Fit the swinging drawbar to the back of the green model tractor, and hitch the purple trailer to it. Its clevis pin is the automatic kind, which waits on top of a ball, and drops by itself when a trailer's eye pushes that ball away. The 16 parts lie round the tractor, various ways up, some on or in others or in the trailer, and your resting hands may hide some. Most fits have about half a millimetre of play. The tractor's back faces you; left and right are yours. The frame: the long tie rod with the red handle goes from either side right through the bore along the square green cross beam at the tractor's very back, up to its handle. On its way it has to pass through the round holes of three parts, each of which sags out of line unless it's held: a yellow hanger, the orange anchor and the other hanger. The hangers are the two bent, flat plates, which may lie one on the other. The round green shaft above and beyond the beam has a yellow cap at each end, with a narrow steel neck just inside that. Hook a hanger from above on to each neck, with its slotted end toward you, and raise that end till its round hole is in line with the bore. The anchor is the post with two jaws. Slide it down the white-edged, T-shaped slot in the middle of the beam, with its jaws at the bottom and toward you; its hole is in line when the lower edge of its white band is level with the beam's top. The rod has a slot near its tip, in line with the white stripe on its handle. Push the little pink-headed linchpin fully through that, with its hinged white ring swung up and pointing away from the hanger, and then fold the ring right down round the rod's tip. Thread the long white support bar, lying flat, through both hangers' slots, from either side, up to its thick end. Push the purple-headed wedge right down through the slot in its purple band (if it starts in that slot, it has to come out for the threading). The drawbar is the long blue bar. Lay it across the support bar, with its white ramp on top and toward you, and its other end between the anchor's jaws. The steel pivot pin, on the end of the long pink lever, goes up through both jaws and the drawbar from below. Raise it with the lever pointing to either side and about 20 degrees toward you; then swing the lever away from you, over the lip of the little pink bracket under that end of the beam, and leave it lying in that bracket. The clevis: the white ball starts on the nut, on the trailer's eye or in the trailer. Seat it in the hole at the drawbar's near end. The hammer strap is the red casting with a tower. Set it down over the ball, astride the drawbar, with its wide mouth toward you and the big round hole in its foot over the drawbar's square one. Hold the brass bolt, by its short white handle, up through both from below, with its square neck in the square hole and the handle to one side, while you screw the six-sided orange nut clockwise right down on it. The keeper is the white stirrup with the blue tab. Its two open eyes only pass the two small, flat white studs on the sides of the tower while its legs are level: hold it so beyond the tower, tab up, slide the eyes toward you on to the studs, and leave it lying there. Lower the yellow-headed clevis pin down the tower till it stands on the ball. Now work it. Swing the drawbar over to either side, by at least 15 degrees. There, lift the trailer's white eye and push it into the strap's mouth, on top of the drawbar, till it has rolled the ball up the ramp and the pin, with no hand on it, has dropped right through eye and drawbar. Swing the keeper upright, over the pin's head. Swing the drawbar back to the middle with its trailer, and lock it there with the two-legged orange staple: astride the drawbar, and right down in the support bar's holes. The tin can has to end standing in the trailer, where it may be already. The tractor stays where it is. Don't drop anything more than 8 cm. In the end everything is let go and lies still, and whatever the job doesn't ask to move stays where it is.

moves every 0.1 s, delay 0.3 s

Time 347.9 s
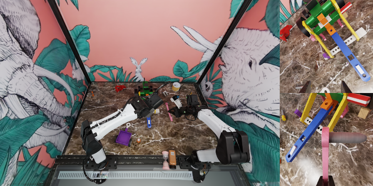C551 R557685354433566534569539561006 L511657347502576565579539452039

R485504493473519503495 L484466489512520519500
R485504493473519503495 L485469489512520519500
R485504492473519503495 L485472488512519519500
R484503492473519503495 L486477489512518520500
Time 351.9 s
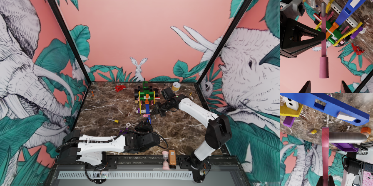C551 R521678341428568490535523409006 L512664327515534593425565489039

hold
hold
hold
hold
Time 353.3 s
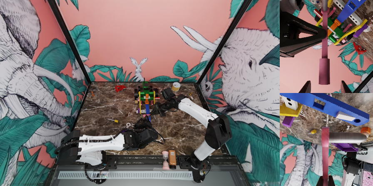C551 R521678341428568489535523409006 L512664332515531594427567489039

L507509507498503501500
L507508504498503501500
L507506502
L506506502
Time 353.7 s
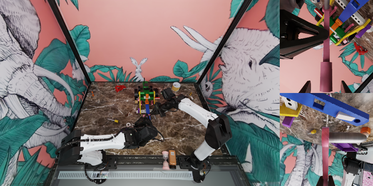C551 R521678341428568489535523409006 L512665335515531594427567490039

L506507502
L505507502
L504505502
L503502502
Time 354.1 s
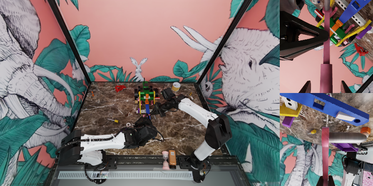C551 R521678341428568489535523409006 L513665335516531594427567490039

L502500501
hold
hold
hold
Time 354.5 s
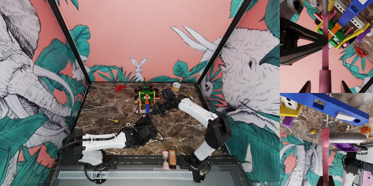C551 R521678341428568489535523409006 L513667336517533593426566490039

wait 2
L500498500501499500461
L500498500501499500461
L500498500501499500484
L500498500501499500486
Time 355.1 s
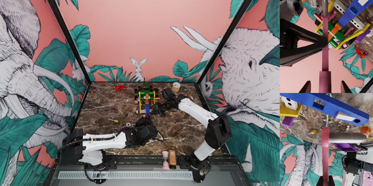C551 R521678341428568489535523409006 L514667336517533593426566490028

L500499500500499500486
L500499500500499500486
hold
hold
hold
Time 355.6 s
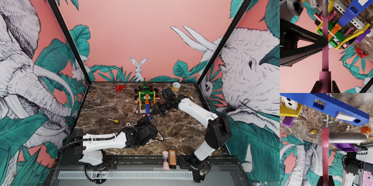C551 R521678341428568489535523409006 L514667336517533593426566490015

hold
R500500500499500500518
R500500500499500500518
R500500500499500500514
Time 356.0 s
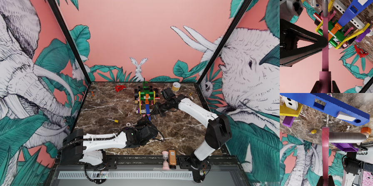C551 R521678341428568489535523409006 L514667336516533593425566490015

hold
hold
hold
R508493503
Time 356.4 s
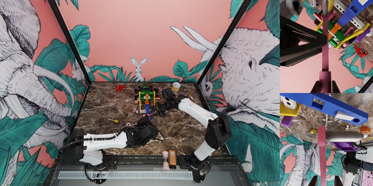C551 R521678341428568489535522409022 L514667336516533593426566489015

R516486504
R524480506503499500500
R529476508506497500500
R527483506513492499500
R522490503518488498500
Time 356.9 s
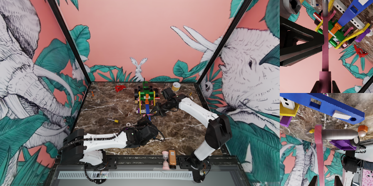C551 R523677341428568487535520409022 L514667336516533593426566489015

R517496501520486498500 L485503500497499496490
R516499503520487497500 L470507500494498493490
R516501505520488496500 L458512499492497491490
R514502505516491496500 L467514499492498494490
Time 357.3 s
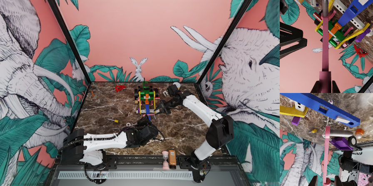C551 R529673343429569489540528413022 L514667336516533593426566489015

R515503505516491496500 L470521499490498493490
R517505505517491496500 L469526501487498492490
R517505505518491496500 L466528501486497492490
R518505506520489495500 L465526501485497489490
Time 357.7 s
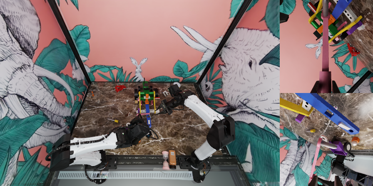C551 R532673344430571492550540423022 L502666336515535592434573483015

R518505507522488495500 L467528500483498487490
R516504508519490496500 L474528499485499489490
R517505509521489495500 L475530499484499488490
R517505510524487495500 L476532500482499486490
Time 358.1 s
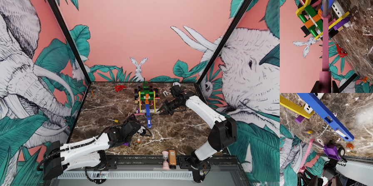C551 R535675344433574495557548434022 L490670338514543589444578471015

R515504509520490496500 L481528500485500489490
R516504510522489496500 L484527499484501487490
R517504512524487496500 L486529499482501484490
R519505513527485495500 L480533502480499482490
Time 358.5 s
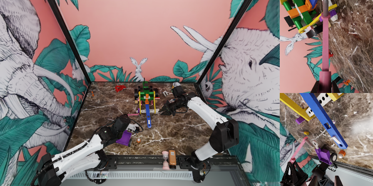C551 R539677344435576499565555448022 L478676340513552585457580457015

R520504514529484495500 L481534502479499480490
R519504514530484495500 L489534501479501479490
R519504514530484495500 L494533501479502477490
R519504514530483494500 L498533502479502477490
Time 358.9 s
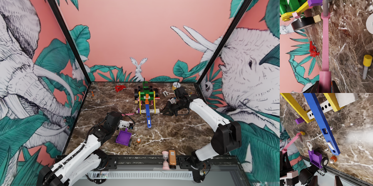C551 R543679345436577505571561466022 L468681343514561578473578444015

R519503515531483494500 L501531503480501476490
R519503515531483494500 L505526505481501475490
R519503515531483494500 L507521509483500474490
R519502515531483494500 L509515513485499474490
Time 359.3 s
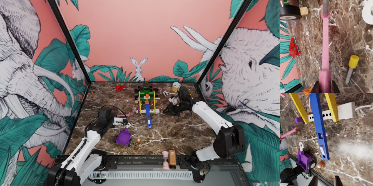C551 R548681347437577512576564492022 L460691346520572566493569428015

R518502515531483494500 L511513515486498474490
R518502515531483495500 L514513516486497474490
R517501514531483495500 L515513516486496474490
R516500514530482496500 L517514517485495474490
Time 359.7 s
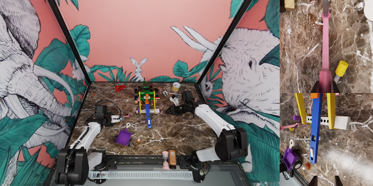C551 R553684349437575521578560518022 L457700348531580552511552415015

R514498513531481496500 L519514517485495474490
R514498513531481496500 L524514518485495474490
R514498512531481496500 L528514517484494474490
R513497511529482496500 L536512518486494476490
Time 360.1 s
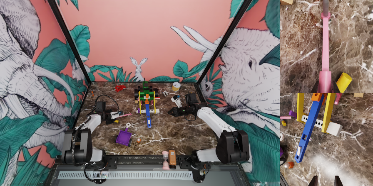C551 R559686351437572528576550542022 L459707354543580542527533410015

R512497511528483496500 L543510518487495478490
R509497509524485497500 L543507515490497480490
R509498508523486497500 L540503513493499485490
R509499507522487498500 L534501511496500489490
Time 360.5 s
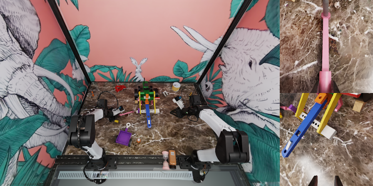C551 R563688353434567534569536563022 L464713360553577535540513409015

R509500507520488498500 L531500509498501492490
R506500506515491498500 L523501505498501493490
R505500506514491498500 L519503504498501494490
R505502504512492499500 L516503503498501495490
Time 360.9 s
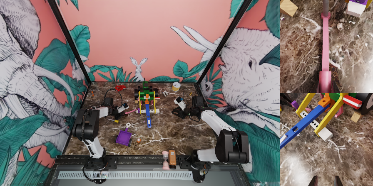C551 R566688355431562538561521576022 L474714365560574532543504410016

R506503504511493499500 L517503503499502496490
R505504503509494499500 L516504503499502497490
R504503503509495499500 L514505503499502497490
R505503503508495500500 L513505503499502497490
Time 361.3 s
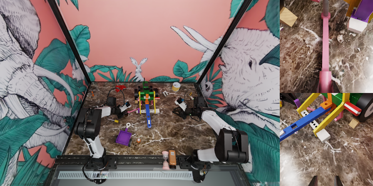C551 R568688356430559540556511582022 L479714367561572532544503410016

R505503503508495500500 L513505502499502497490
R504503503507496500500 L512505501499502498490
R503502502505497500500 L509505500499502498490
R502502502504498500500 L507505499499502498490
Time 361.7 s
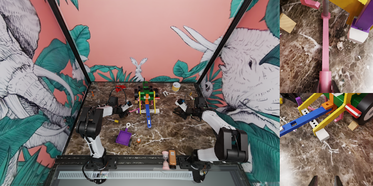C551 R569688356428557540552505585022 L482714368562572532544502410016

R502502502503499501500 L505505499499502498490
R502502502 L505505498499503498490
R502502501 L505505498498503498490
L505503497499503497490
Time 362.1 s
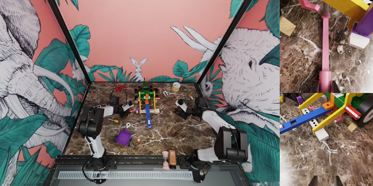C551 R569688357428556540550502587022 L483714369562572533545503411016

L505500497499503497490
L505499497500503498490
L504499498
L502500498
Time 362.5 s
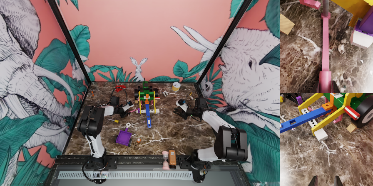C551 R569689357427555541549501587022 L483716369562572532544501410016

hold
hold
hold
hold
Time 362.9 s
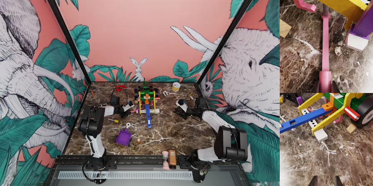C551 R569689357427554541549500587022 L485715368564571530543500410016

hold
L503502502
L507503504499499500490
L511503506
L512502507
L511500508
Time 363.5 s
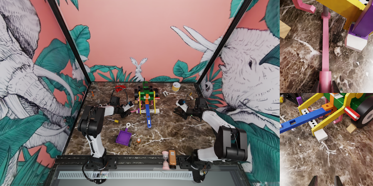C551 R569689357427554541549500587022 L485716369564571530542501409016

L509500509501496500490
L507500508501496500490
L505501508500496501490
L505501509500496501490
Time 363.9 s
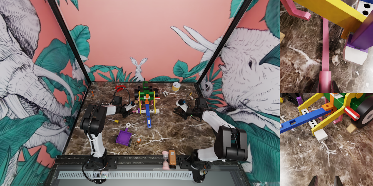C551 R569689357427554541549500587022 L489716369565570528540500408016

L506500510500496502490
L503501508500496502490
L501501506500496502490
L498501505500496501490
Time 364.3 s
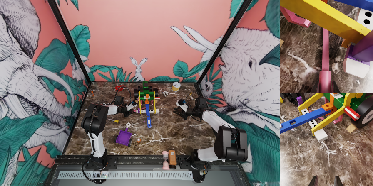C551 R569689357427554541549500587022 L492716371566570528540499408016

L498501504501497501490
L498501504501497502490
L498501504501497502490
L498501503500497501490
